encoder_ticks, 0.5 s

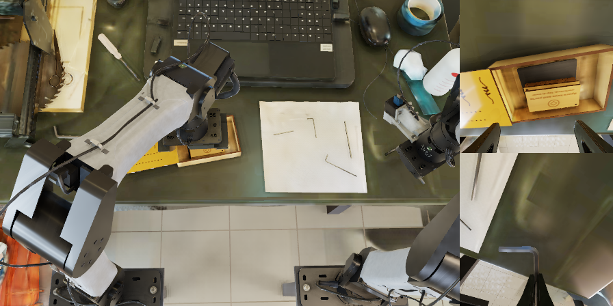R joints -28 89 58 -58 0 -58, 229 -354 43, 1 -2 -100, 49 -87 2, 4. L joints -31 101 72 -60 1 -33, 269 65 46, 1 -2 -100, 3 -100 2, 78. Camera -7 23 823, 31 -3 -95, -2 -100 3
1727,3057,2707,1387,2052,1393,4,1692,3194,2864,1363,2054,1671,78

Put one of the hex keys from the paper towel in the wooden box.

1897,3016,2754,1315,2057,1440,0,1797,3139,2869,1331,2055,1973,27
